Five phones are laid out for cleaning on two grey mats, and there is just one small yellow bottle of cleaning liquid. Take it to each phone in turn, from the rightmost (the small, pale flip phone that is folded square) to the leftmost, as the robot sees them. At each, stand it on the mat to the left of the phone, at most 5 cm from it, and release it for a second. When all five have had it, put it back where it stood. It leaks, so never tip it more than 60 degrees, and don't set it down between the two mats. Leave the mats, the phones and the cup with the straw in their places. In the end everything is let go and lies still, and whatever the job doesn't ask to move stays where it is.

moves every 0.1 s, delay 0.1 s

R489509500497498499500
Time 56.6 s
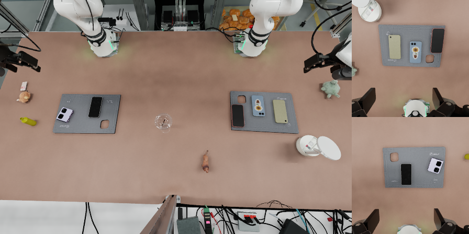C570 R352642349500599513400500500089e358591456 L624642347504598517400504503089e623589452

R479518499494496498500
R464531499491493496500
R453540504488491494500
R446546509486490493500
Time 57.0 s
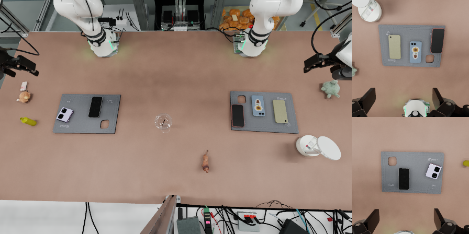C570 R346647346501600508400501496089e357591457 L624642347504598517400504503089e623589452

R445549512484489492500
R447550513484488491500
R449550512483488491500
R450549510483488491500
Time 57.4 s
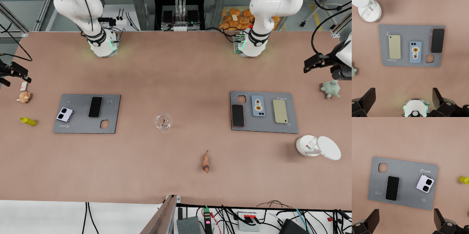C570 R328662346507600494401506484089e355590464 L624642347504598517400504503089e623589452

R450549508483488492500
R450548506483488492500
R449547504483488492500
R447548502483489493500
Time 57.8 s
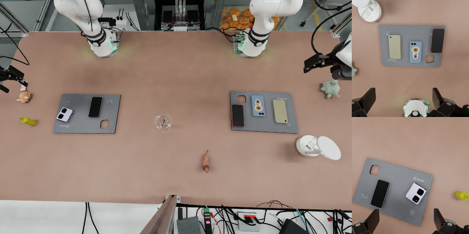C570 R311677348517596480405510470089e352590466 L624642347504598517400504503089e623589452

R444550499483489494500
R442552497484489494500
R441552495484489494500
R439552494484489495500
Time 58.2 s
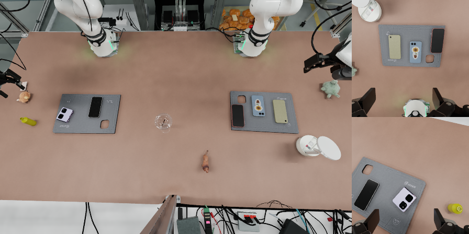C570 R295692349528590466410512457089e347591459 L624642347504598517400504503089e623589452

R437550491484489495500
R437549490485488495500
R436548489485487494500
R436549489485487494500
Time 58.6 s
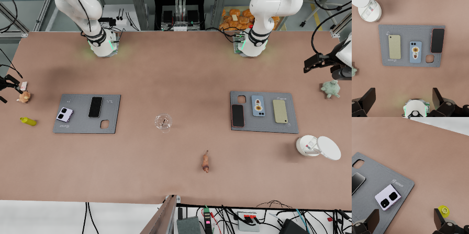C570 R278708350537581455416508446089e338598444 L624642347504598517400504503089e623589452

R436551488485487494500
R442554486485487494500
R448557484484487494500
R461554483488490495500
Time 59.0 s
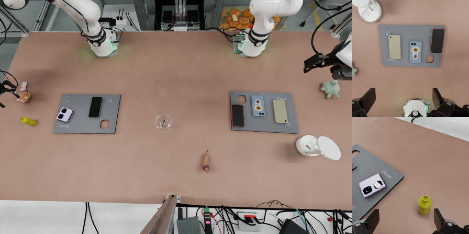C570 R261724350548571449424504435089e322613430 L624642347504598517400504503089e623589452

R472550483491493496500
R485539483494496498500
R495528483496497499500
R500517485497498500500
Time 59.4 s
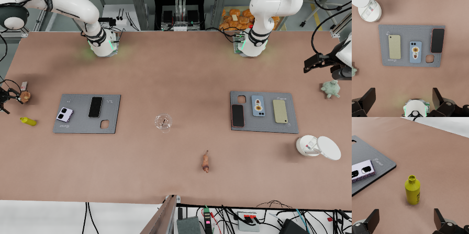C570 R253741349554566447428502430089e309629424 L624642347504598517400504503089e623589452

R500510488497499500500
R498503491497500501500
R496500494497500501500
R495498495497501501500
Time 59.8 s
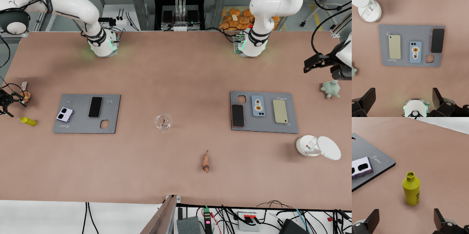C570 R255746346555565448430503429089e308633423 L624642347504598517400504503089e623589452

R495498495
R495498495
R495498496
R496499497
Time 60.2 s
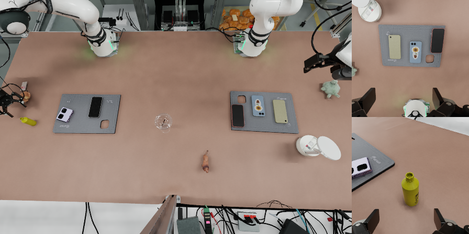C570 R254746346555565447429502429089e308633423 L624642347504598517400504503089e623589452

R497499498
R498500499
hold
hold
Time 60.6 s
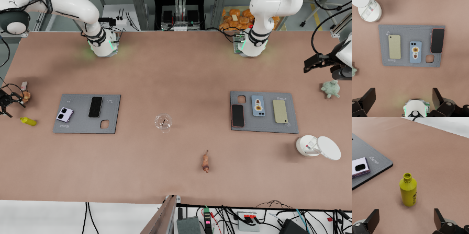C570 R253745345554564445429500430089e308634423 L624642347504598517400504503089e623589452

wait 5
R506506494
R512514488
R518521482
R521524481
R519523484
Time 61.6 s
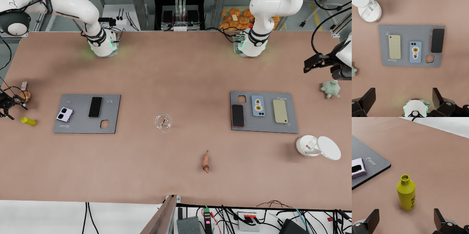C570 R256748341554563445428500430089e308635422 L624642347504598517400504503089e623589452

R516519487
R513514489
R510510491
R508508492
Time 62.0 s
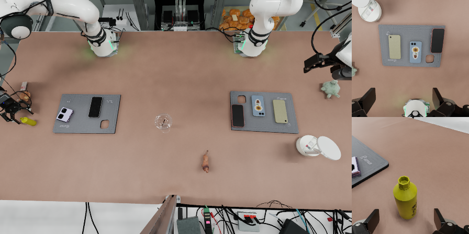C570 R261755337554563445429500430089e309638419 L624642347504598517400504503089e623589452

R506506494
R506506495
R506507495
R507508494
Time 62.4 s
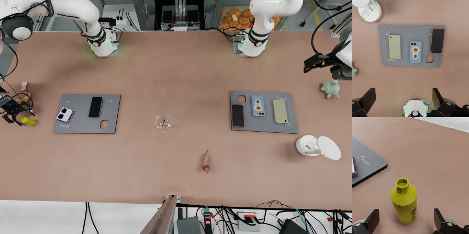C570 R262756335554563445428500430089e309639418 L624642347504598517400504503089e623589452

R507507494
R506506496
R504504497
R502502499
